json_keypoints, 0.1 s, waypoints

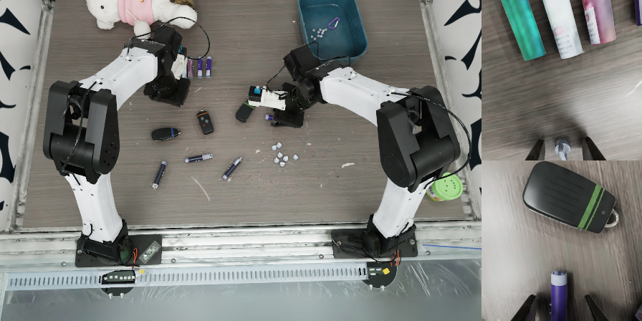R 333 -89 15, 5 37 -93, 98 -19 -2, 40. L 391 183 14, 11 -3 -99, -30 -95 0, 34. Camera -44 26 861, 29 -2 -96, -3 -100 1
{"right": {"points": [327.0, -134.2, 125.7, 303.9, -83.8, 15.1, 362.9, -94.9, 14.0]}, "left": {"points": [378.5, 187.3, 132.8, 383.4, 157.8, 13.5, 399.6, 209.2, 13.6]}}

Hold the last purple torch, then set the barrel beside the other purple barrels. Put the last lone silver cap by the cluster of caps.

{"right": {"points": [327.9, -133.8, 125.9, 323.6, -87.5, 14.8, 343.2, -91.2, 14.3]}, "left": {"points": [378.5, 187.3, 132.8, 388.5, 173.9, 13.6, 394.5, 193.0, 13.6]}}
